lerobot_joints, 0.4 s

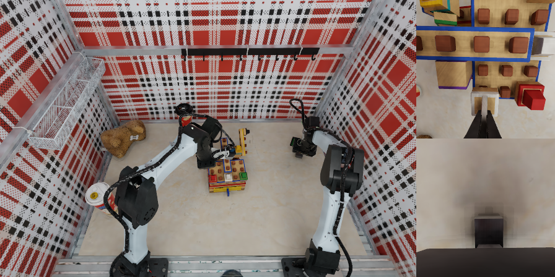R joints -11 132 101 -38 3 8, 513 -408 27, 34 -11 -93, -33 -94 -1, 49. L joints -35 111 102 -63 0 52, 361 53 168, 24 -18 -95, -97 -8 -23, 5. Camera -122 57 899, 64 0 -77, -1 -100 -1
{"right_j1.pos": -10.8, "right_j2.pos": 132.0, "right_j3.pos": 101.1, "right_j4.pos": -38.4, "right_j5.pos": 2.9, "right_j6.pos": 8.1, "right_grip.pos": 53, "left_j1.pos": -34.5, "left_j2.pos": 111.2, "left_j3.pos": 102.2, "left_j4.pos": -63.5, "left_j5.pos": 0.4, "left_j6.pos": 52.0, "left_grip.pos": 6}

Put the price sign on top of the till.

{"right_j1.pos": -10.9, "right_j2.pos": 132.0, "right_j3.pos": 99.6, "right_j4.pos": -38.0, "right_j5.pos": 2.8, "right_j6.pos": 8.0, "right_grip.pos": 53, "left_j1.pos": -34.6, "left_j2.pos": 112.2, "left_j3.pos": 103.2, "left_j4.pos": -63.3, "left_j5.pos": 0.4, "left_j6.pos": 52.0, "left_grip.pos": 0}
